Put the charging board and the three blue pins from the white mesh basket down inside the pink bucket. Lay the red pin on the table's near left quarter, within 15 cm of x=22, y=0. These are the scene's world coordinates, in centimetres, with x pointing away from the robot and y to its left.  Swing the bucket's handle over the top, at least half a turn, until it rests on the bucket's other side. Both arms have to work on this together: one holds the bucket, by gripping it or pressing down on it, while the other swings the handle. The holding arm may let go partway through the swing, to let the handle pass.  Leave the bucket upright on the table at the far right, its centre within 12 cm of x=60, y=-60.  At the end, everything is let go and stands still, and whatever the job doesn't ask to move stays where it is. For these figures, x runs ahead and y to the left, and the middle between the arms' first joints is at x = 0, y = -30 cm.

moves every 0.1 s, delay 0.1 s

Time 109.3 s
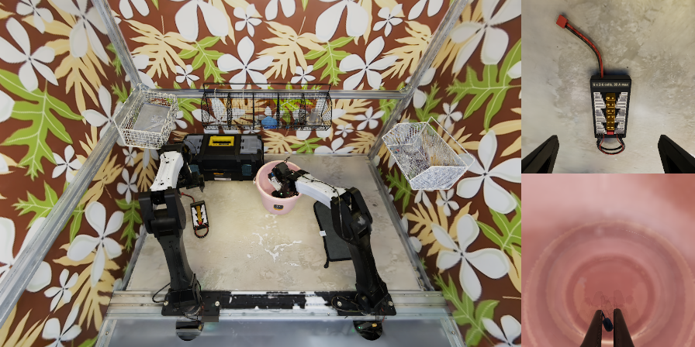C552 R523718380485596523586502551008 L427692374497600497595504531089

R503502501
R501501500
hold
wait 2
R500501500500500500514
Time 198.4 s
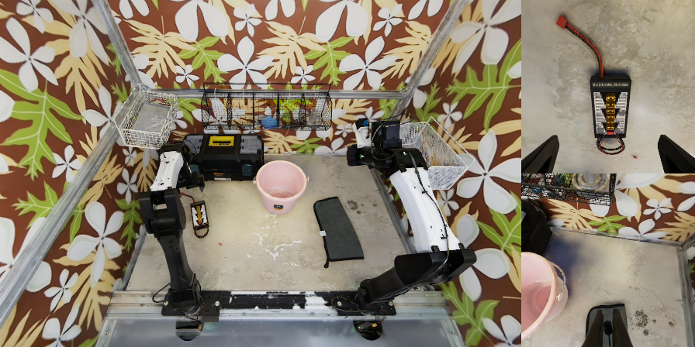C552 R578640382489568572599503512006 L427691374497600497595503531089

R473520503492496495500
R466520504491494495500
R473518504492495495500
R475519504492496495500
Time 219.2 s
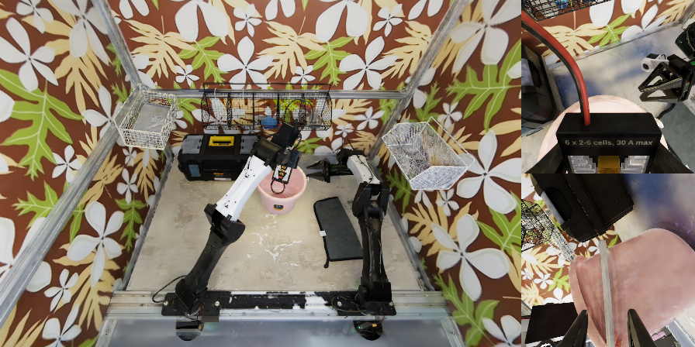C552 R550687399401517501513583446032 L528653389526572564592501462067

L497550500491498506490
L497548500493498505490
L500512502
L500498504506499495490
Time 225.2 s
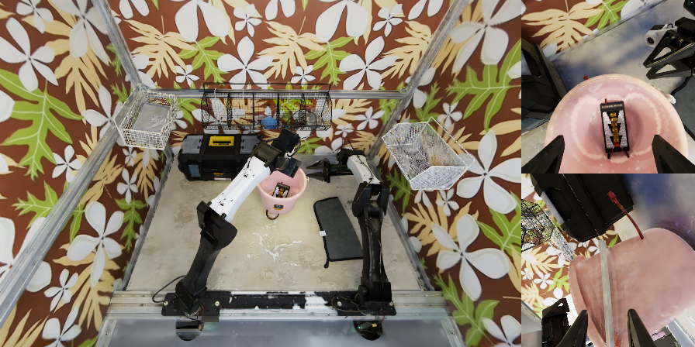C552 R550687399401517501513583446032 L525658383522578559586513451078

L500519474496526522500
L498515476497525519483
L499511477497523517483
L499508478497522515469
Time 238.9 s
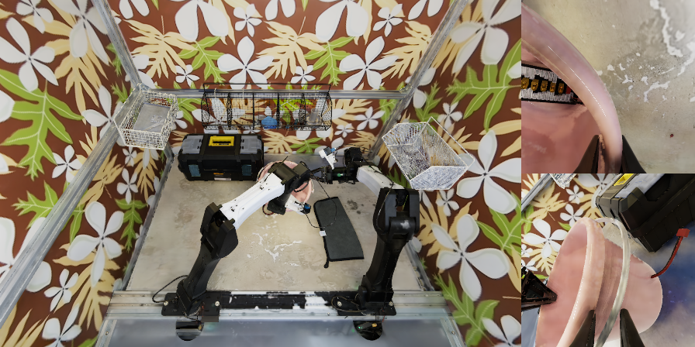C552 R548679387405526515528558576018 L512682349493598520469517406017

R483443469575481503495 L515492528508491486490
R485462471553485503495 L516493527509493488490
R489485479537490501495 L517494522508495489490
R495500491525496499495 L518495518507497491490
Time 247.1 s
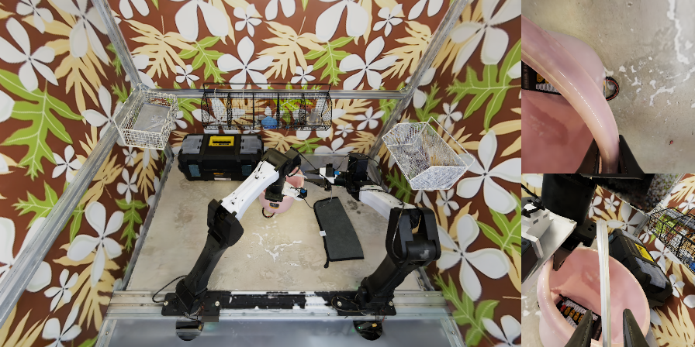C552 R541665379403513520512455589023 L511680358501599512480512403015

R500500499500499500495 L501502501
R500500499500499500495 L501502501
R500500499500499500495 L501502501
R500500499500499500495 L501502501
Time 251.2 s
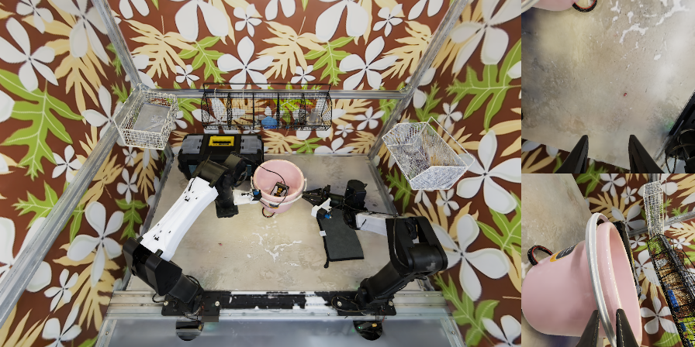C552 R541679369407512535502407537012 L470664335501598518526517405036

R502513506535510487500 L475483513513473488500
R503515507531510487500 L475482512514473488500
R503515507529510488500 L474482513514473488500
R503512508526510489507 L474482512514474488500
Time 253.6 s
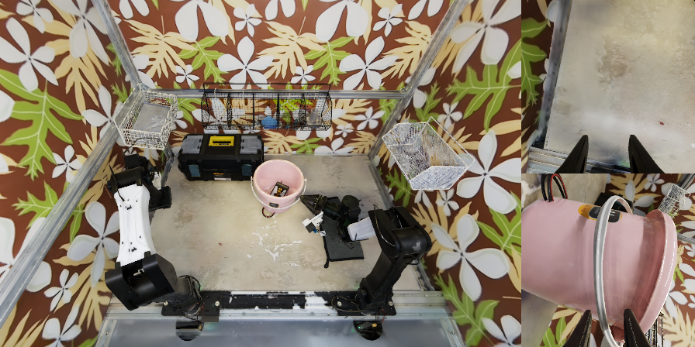C552 R542686371416508554481403485026 L415664342489596527597504526036

L497477516513499503500
L498478514512500503500
L499482510510500503500
L500489505506500502500
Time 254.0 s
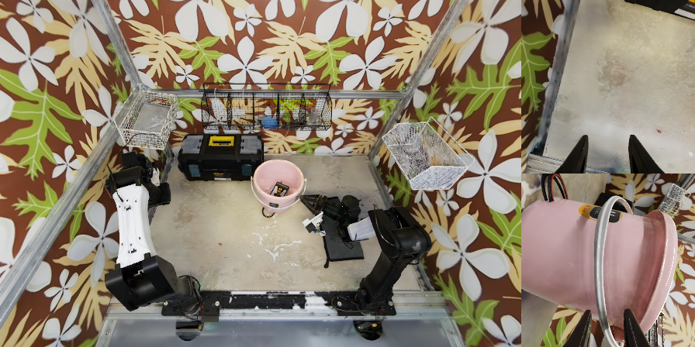C552 R542687371416508554481403485026 L415660345487593534596503527036

L500496502
hold
L500502500
L500502500
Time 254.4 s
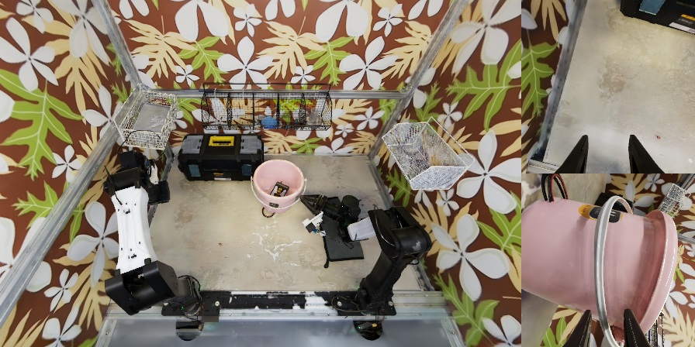C552 R542687371416508554481403485026 L414658346486591539596503528036

L500502500
L500502500
L500502500
L500502500
L500502500
L500502499
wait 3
R513498499499502500500
R526495497498503500500
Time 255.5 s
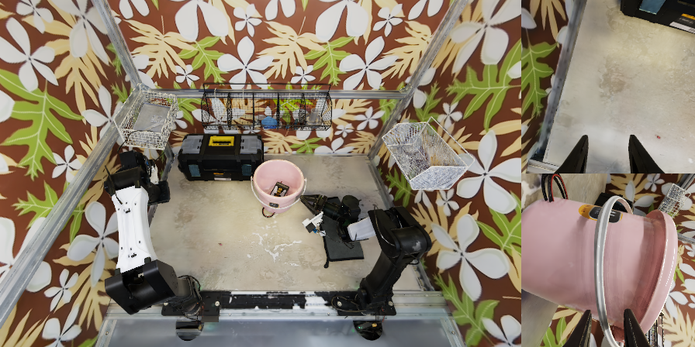C552 R542687371416508554481403485026 L414658346486591538596503528036

R531491510495505499500
R531482523494507499500
R518482523495504499500
R517483526493504498500
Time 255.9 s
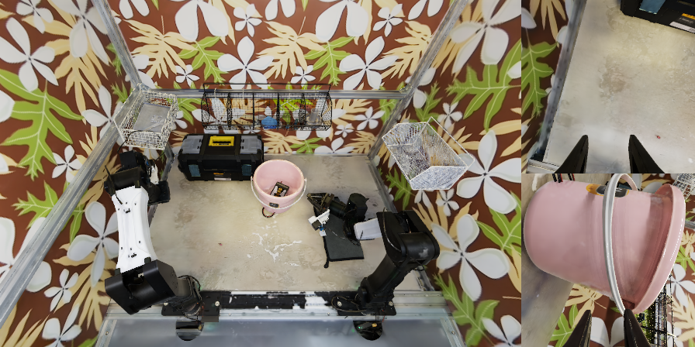C552 R550686375420512559480402493026 L414658346486591538596503528036

R520485528490505497500
R524481530489507497500
R524477529488508497500
R523478524485508497500
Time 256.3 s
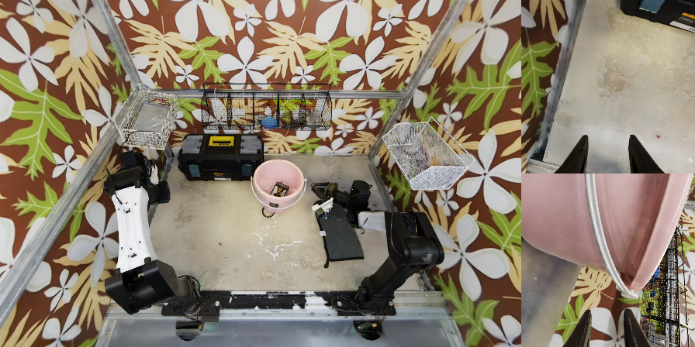C552 R555682384424519562479402503026 L414659346486591538596503528036

R522479521484508497500
R521478516483509497500
R518479510482509497500
R514478505480509496500
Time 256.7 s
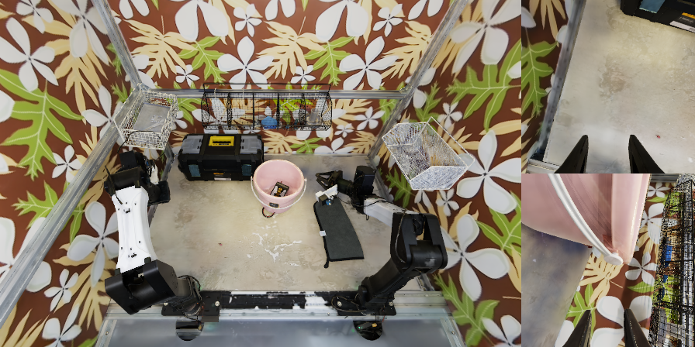C552 R561677392429530564477405519026 L414659346486591538596503528036

R512477502479509496500
R507478496478509496513
R503480489477508496513
R495484482475508495509
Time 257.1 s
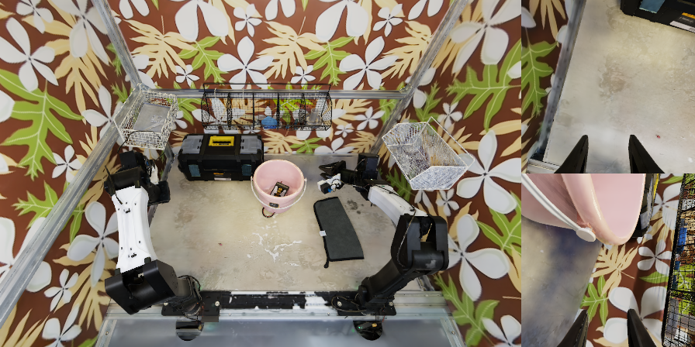C552 R564671395436544563476411538035 L414659346486591538596503528036

R490484477474508494500
R485488473473508492500
R484493470473508491500
R482501466472508489500
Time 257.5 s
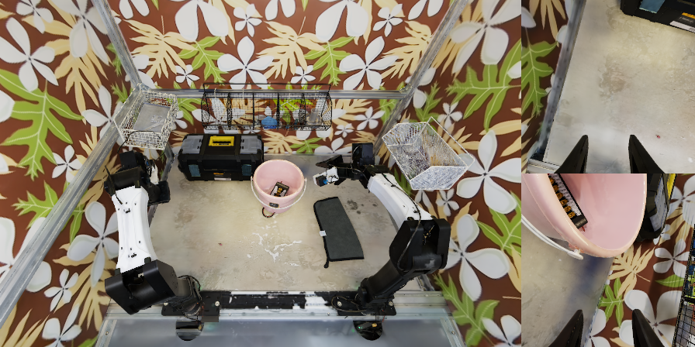C552 R559666391443561555473423557040 L414659346486591538596503528036

R480509463471508487500
R478514461473508484500
R478514460475508481500
R488510468482507484500
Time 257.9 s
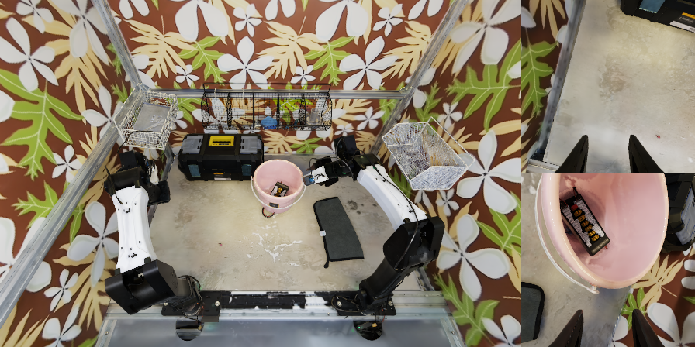C552 R549667382453579540466442574040 L414659346486591538596503528036

R491508471486507484500
R492508473489506484500
R491505476491505485500
R493502482493504489500
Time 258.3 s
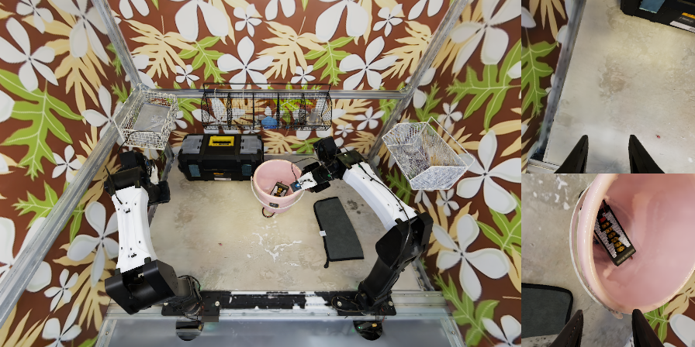C552 R542670373468590530460458582040 L414659346486591538596503528036

R497501485495504491500
R499500487496504492500
R497499488497503492500
R495498489497501493500
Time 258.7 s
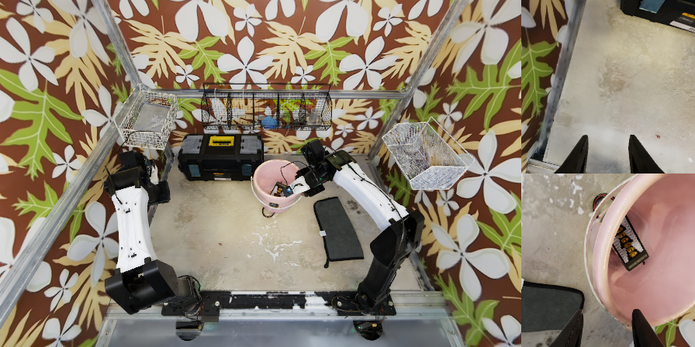C552 R539672368477594527458466584040 L414659346486591538596503528036

R496498491498501494500
R499498492498502495500
R499497491498502495500
R497497492498501495500
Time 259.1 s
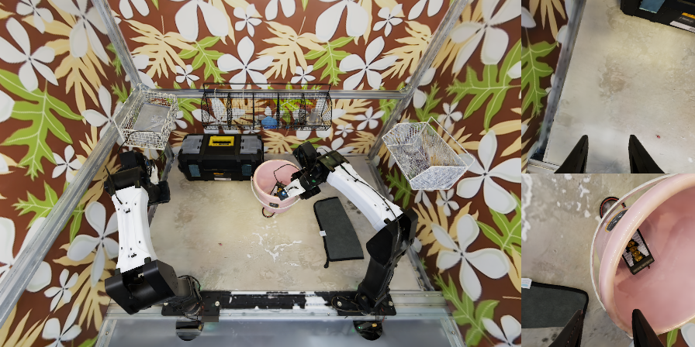C552 R536673366483595525456470584040 L414659346486591538596503528036

R498496493498501496500
R500497495498501497500
R503496496
R503496497
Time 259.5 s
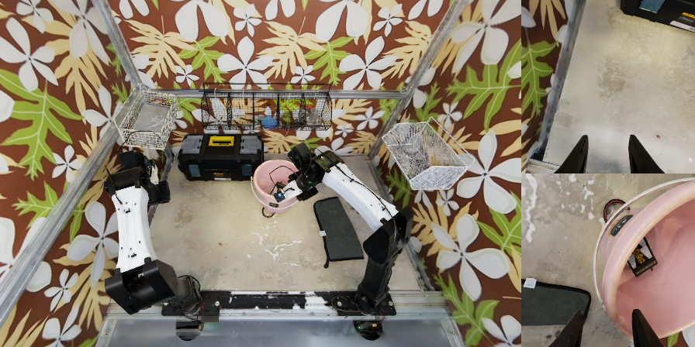C552 R535673365486596524455472585040 L414659346486591538596503528036

R503495497
R502495498
R502496498
R501498499
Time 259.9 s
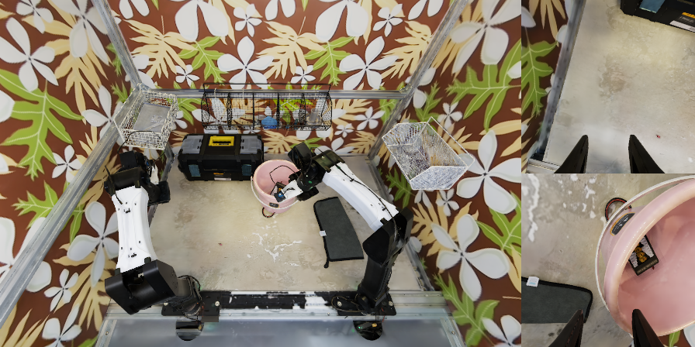C552 R536672364487596524455473585040 L414659346486592538596503528036

hold
hold
hold
hold
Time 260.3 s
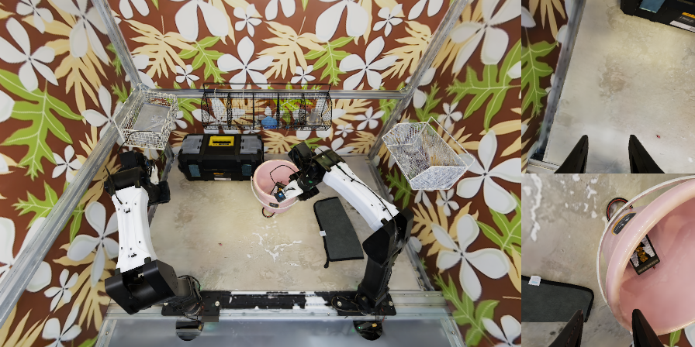C552 R536672364487596523455473585040 L414659346486592538596503528036

hold
R498510503
R497519505499500499500
R497520505
R497523505
R497521505499500499500
R498520505
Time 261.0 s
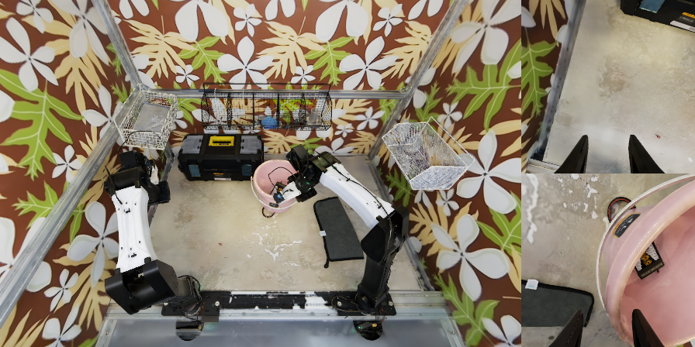C552 R535677365488597522455475586040 L414659346486592538596503528036

R498518505499500499500
R499514504
R499513503
R499512503
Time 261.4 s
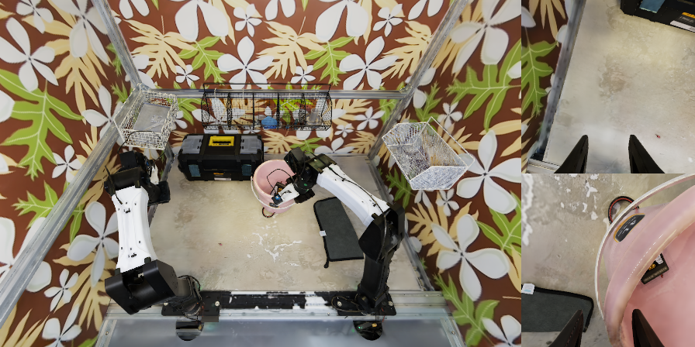C552 R534681366489597521455476586040 L414659346486592538596503528036

R500513503
R500515503
R500515502
R500512501
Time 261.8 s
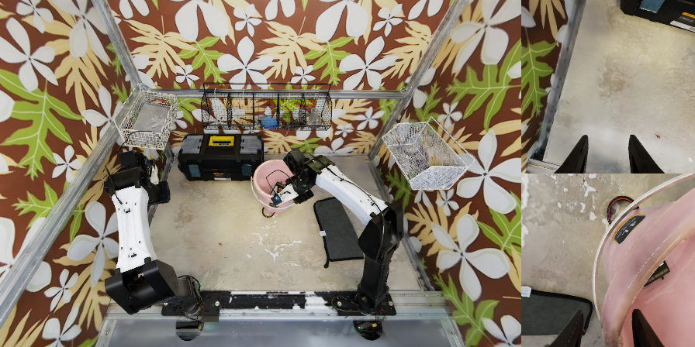C552 R534683366489597521455476586040 L414659346486592538596503528036

R500509501
R501507501
R501507500
R502507500
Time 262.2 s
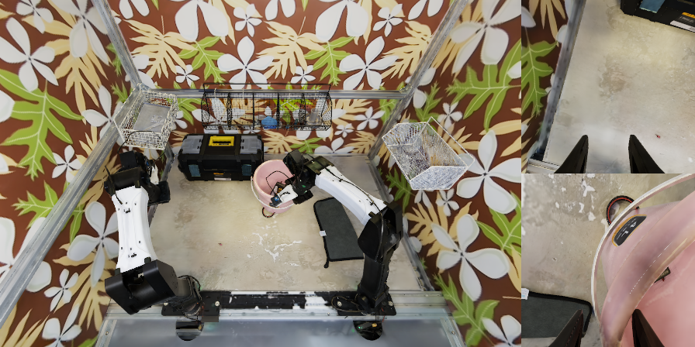C552 R534684367489597521455476586040 L414659346486592538596503528036

R502507500
R502505500499500500460
R500502500500500500460
R500501499500500500482
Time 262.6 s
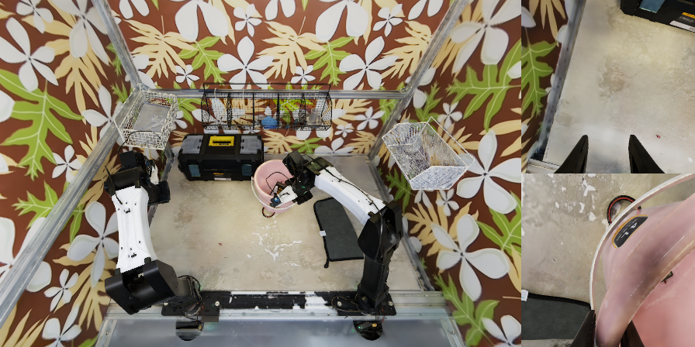C552 R534685367489597521455476586018 L414659346486591538596503528036

R500501499500500500484
R501501500500500500484
R501501499500500500484
hold
hold
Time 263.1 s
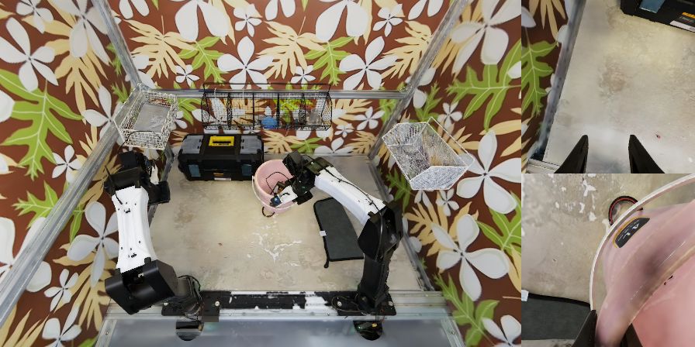C552 R534685367489597521455476586017 L414659346486591538596503528036

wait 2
R501488500501500501490
R502474500502500502490
R503461501504500503490
R503448502506500504490
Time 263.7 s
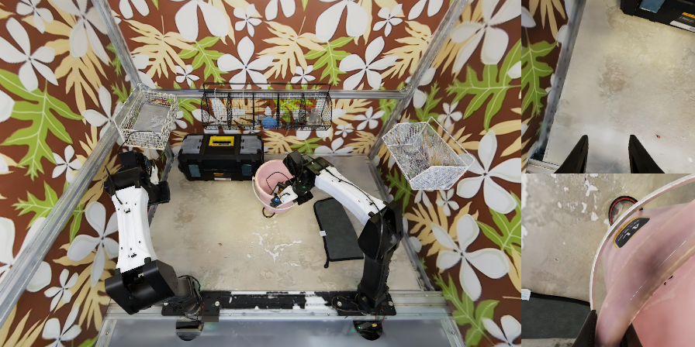C552 R534685366490598519455478586017 L414659346486591538596503528036

R508441506509501506490
R516440507511502507490
R531451503509503505490
R540456498508504505490
